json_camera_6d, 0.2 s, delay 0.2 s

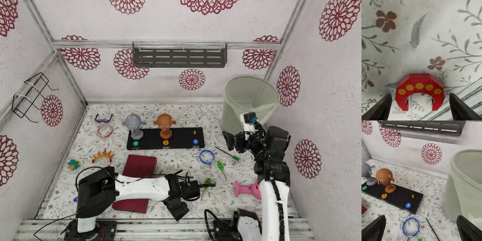R 217 37 720, -38 -46 80, 91 -31 25, 95. L -28 387 809, 0 64 77, 64 59 -49, 77. Camera 887, 1 -64 -77
{"right": {"position": [0.217, 0.037, 0.720], "rotation": [-0.133, -0.828, -0.545, 0.914, -0.314, 0.255], "gripper": 0.095}, "left": {"position": [-0.028, 0.387, 0.809], "rotation": [0.767, -0.493, 0.411, 0.642, 0.586, -0.494], "gripper": 0.077}}

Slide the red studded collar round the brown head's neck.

{"right": {"position": [0.217, 0.037, 0.720], "rotation": [-0.133, -0.828, -0.545, 0.914, -0.314, 0.255], "gripper": 0.095}, "left": {"position": [-0.030, 0.389, 0.814], "rotation": [0.760, -0.494, 0.422, 0.649, 0.593, -0.476], "gripper": 0.052}}
